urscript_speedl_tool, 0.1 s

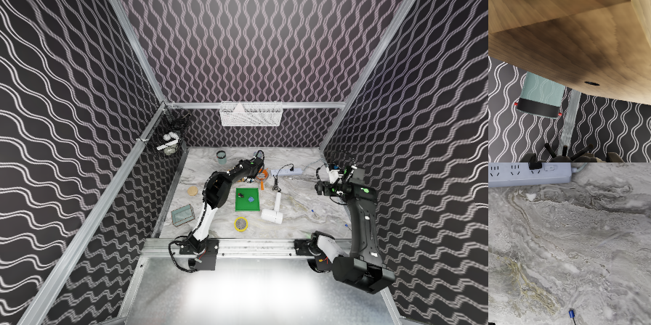R 412 659 364, 1 82 57, 100 0 -1, 93. L -69 784 571, -59 56 58, -57 23 -79, 45. Camera 887, -1 78 63, 100 1 0

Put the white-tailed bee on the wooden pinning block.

speedl(in_tool([0.000, 0.000, 0.000, 0.00, 0.00, 0.00]), a=5) # right
rq_move(0) # right
speedl(in_tool([0.036, -0.004, 0.019, -0.04, -0.12, 0.26]), a=5) # left
rq_move(133) # left
